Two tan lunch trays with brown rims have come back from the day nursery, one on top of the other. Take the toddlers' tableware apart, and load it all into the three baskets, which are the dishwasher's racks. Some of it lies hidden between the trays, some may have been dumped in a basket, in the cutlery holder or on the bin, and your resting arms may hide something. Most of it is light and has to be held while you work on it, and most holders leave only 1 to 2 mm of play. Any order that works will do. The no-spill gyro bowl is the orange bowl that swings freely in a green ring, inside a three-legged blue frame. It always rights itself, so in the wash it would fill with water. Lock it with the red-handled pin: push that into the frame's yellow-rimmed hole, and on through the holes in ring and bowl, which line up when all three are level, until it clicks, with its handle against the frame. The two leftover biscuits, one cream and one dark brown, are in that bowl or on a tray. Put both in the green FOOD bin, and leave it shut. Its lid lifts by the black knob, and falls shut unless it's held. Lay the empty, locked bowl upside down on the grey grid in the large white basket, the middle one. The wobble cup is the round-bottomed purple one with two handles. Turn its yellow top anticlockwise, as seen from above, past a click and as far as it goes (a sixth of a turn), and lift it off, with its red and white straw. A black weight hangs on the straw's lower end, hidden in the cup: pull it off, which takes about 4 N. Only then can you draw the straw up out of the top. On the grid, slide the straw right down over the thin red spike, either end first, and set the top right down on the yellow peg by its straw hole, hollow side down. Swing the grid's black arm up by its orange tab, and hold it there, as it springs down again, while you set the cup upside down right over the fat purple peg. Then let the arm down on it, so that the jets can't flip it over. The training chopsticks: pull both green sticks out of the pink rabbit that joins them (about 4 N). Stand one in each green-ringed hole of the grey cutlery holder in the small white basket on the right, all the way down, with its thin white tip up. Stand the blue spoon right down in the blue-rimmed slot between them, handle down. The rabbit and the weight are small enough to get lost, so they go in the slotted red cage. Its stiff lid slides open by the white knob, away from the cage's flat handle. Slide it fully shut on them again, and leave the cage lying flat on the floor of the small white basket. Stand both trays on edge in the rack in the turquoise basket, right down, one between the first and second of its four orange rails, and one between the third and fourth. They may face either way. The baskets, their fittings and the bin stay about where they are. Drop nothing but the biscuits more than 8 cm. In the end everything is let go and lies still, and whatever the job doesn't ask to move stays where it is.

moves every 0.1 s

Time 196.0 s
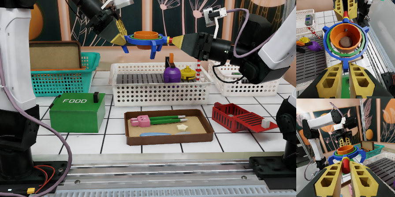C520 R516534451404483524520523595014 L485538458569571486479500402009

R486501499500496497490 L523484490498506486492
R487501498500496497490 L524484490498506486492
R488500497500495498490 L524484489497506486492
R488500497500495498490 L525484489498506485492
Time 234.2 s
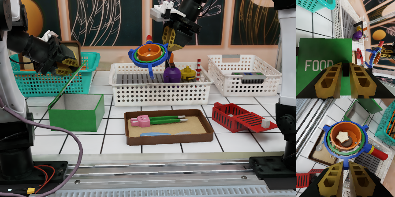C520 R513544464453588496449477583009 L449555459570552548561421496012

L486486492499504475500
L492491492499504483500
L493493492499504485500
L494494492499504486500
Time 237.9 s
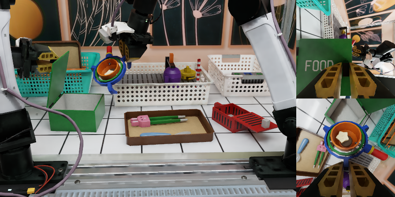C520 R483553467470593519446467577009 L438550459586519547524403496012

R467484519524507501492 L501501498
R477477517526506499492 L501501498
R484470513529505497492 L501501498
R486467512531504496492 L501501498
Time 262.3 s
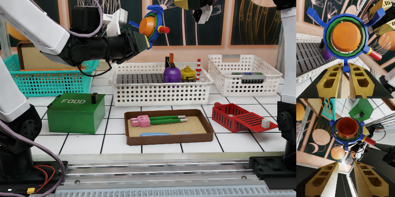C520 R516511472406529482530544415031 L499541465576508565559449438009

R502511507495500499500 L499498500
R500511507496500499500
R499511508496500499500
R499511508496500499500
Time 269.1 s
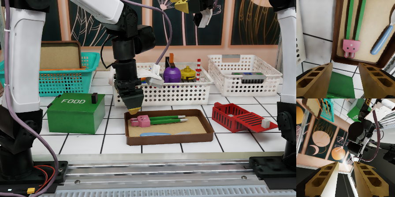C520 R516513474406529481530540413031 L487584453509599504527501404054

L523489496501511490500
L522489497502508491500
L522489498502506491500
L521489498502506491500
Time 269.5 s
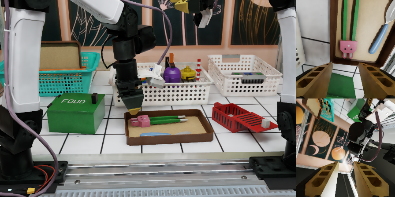C520 R516513474406529481530540413031 L489583452511599503522500402054

L519490499502504492500
L514492501502503494500
L509495503501501496500
L506497504
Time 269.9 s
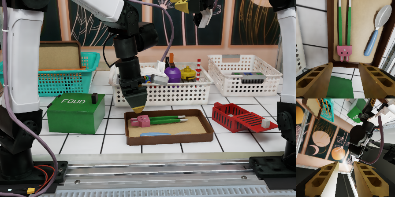C520 R516513474406529481530540413031 L492582451517599502519499402054

L504497504
L502498504
L501500502
hold
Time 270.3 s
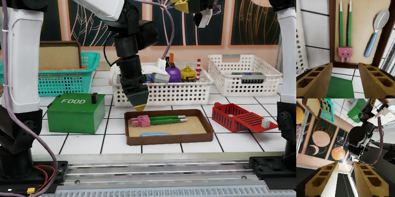C520 R516513474406529481530540413031 L493581451518598503519500402054

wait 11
L502509501
L505516501501500500500
L506522501
L504526499
L499524497
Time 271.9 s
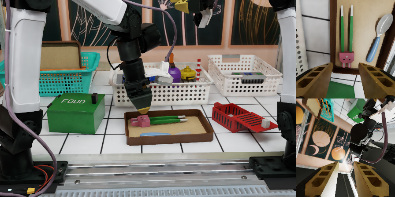C520 R516513474406529481530540413031 L496584453520598505518502402054

L498523496498499503500
L498521497
L497521496498499503500
L495518495498499503500
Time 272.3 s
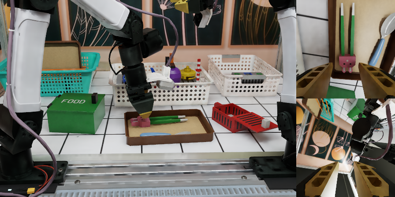C520 R516513474406529481530540413031 L497587453520598505518502402054

L495518494498499503500
L495519494498499503500
L495521493498499503500
L494521493498499503500
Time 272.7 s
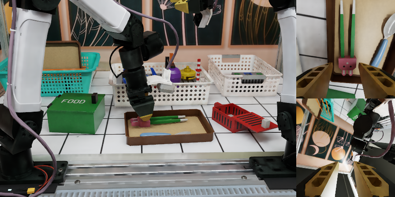C520 R516513474406529481530540413031 L497589453520598505518502402054

L494518493498499503500
L494515494498499503500
L494513495498499503500
L493513494498499503500
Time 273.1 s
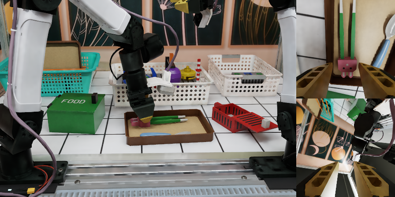C520 R516513474406529481530540413031 L497590453521598506518502402054

L493513494498499504500
L493512493498499504500
L494510494498499503500
L495506497
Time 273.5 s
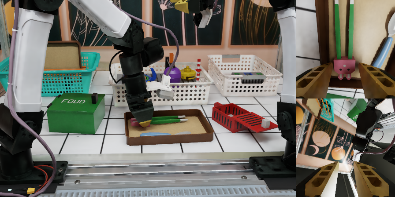C520 R516513474406529481530540413031 L496593451519598503518500402054

L498502499
L499501501
hold
hold
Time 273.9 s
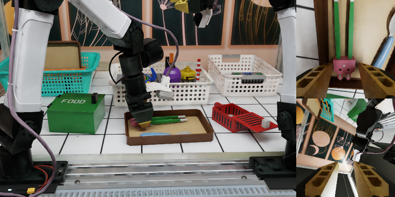C520 R516513474406529481530540413031 L496593451519598503519500402054

hold
R511506504515501494500 L499500500500500501476
R523512508529502487500 L499500500500500501476
R532520516543499483507 L499500500500500500487
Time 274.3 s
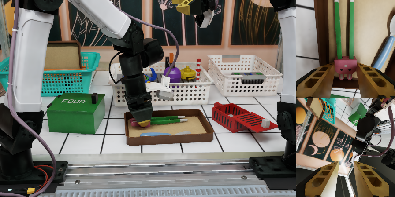C520 R518515475407533483531545416031 L496593451518598504519500402042

R538525521552495482507 L499500500499500500489
R538530525556489480509 L500500500499500500489
R538535528556485477506 L500500499500500500489
R535533530555481477500 L498485498499501501490
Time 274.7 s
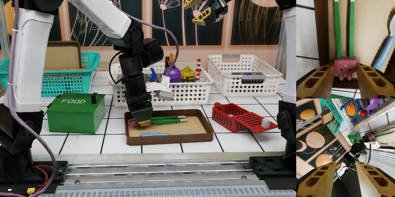C520 R529523482416554499547573451043 L496593451518598504519500402042

R533532532554479477500 L497470497
R524527529545481480500 L502451504499498497490
R517523526536484483500 L507435512500496492490
R511516519524489488500 L519429532500490479490
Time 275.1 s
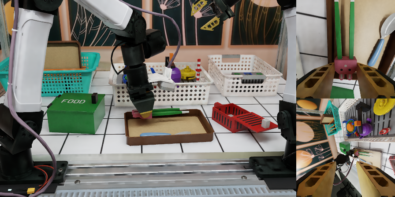C520 R535528488424564508563577490043 L498585454520598504520500402042

R508512515516493492500 L526429546499485467490
R507511511509497494500 L530433555496484459490
R506510510506499495500 L535435556496486455490
R506510510505500495500 L541435558499493453490
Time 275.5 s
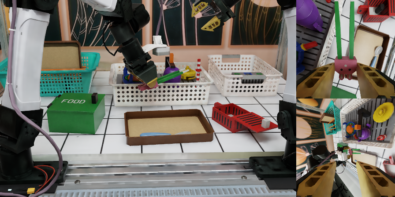C520 R536529489425565510566576499043 L502570471548587508537488408042

R506509509504500495500 L543439559502499454490
R505508508503500496500 L538448547506506462490
R503507506 L532453537511511469490
R501505504 L525460520511511478490
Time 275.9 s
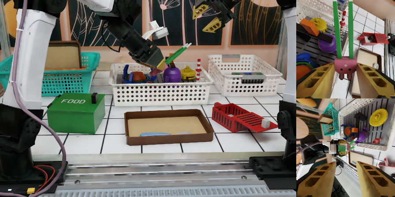C520 R537531490427568512568573502043 L510562485571570509533478408042

R500503502 L518465512510509483490
L513470507509507488490
L509473507508505490490
L508475507507504491490
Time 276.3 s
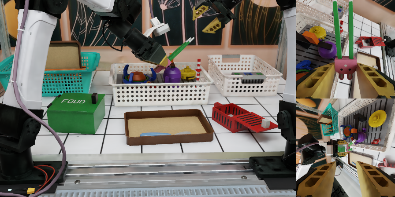C520 R537531491428568512569573502043 L512560486575565508529478407042

L507476507507504492490
L506478507507504493490
L504483505505503495490
L502491502503501497490
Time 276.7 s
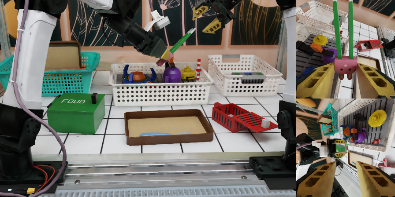C520 R537531491428568512569573502043 L514555488580560509525481405042

L500497499
L500499499
L499500498
L499500498
L499501498
L499500498
L499500498
L499500498
L499501498
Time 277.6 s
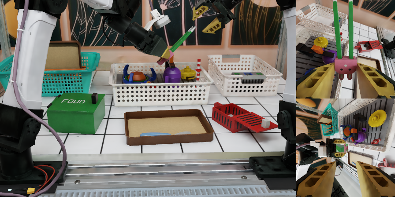C520 R537531491428568512569573502043 L514554488580559509524482405042

L499500498
hold
L499498499
L499498499
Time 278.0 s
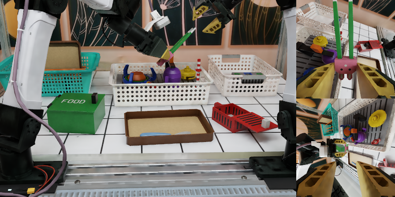C520 R537531491428568512569573502043 L514555488580559509524481405042

L499498499
L500497500
hold
hold
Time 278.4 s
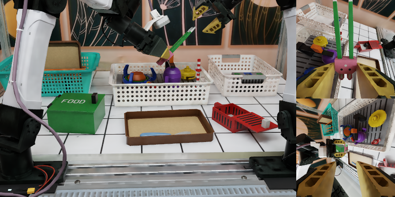C520 R537531491428568512569573502043 L514554487580559509524481405042

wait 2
R492506503499499501500
R486511505499498502500
R484514507499498502500
R482512507500498502500
R483507506502498502500
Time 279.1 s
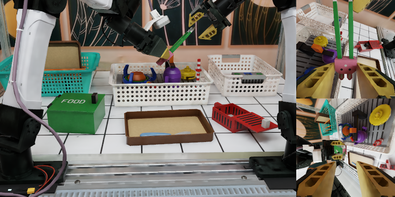C520 R534537492427568509568573499043 L514555488580560509525482405042

R485504506503499502500
R488502505503499502500
R489502504503499501500
R490502504503499501500
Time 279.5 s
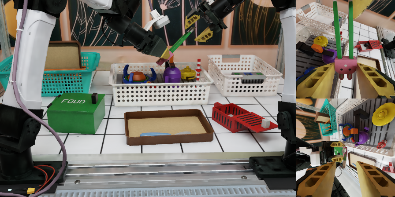C520 R532538493427567509568574500043 L514555488580560509525482405042

R489503503
R489504502
R490503502
R492500503
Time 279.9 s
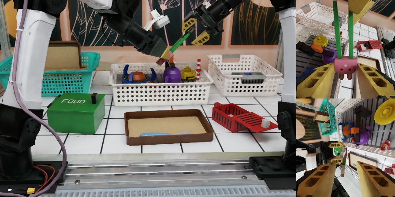C520 R529541492426567508567574499043 L514555488580560509525482405042

R495497503503499501500
R496496503503499500500
R496496503503499500500
R496496503503499500500
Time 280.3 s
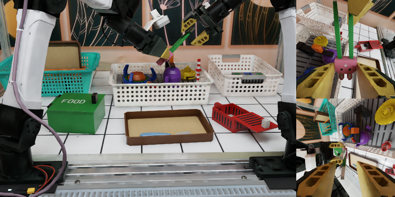C520 R529541493426567508567574499043 L514554488580560509525482405042

R497496503
R498496503
R499496503
R499496503
